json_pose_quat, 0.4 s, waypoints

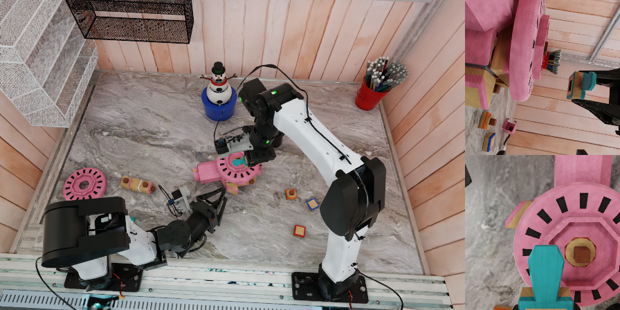R 301 -74 160, -6 21 -98, 96 27 0, 30. L 205 -3 116, 82 -57 -8, 15 8 98, 43. Camera -91 -30 853, 50 1 -86, 4 -100 2
{"right": {"position": [0.301, -0.074, 0.160], "rotation": [0.086, -0.601, -0.792, -0.067], "gripper": 0.030}, "left": {"position": [0.205, -0.003, 0.116], "rotation": [0.625, 0.623, 0.389, 0.264], "gripper": 0.043}}

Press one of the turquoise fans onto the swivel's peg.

{"right": {"position": [0.307, -0.077, 0.156], "rotation": [0.074, -0.604, -0.791, -0.066], "gripper": 0.019}, "left": {"position": [0.206, -0.003, 0.115], "rotation": [0.627, 0.621, 0.390, 0.264], "gripper": 0.044}}
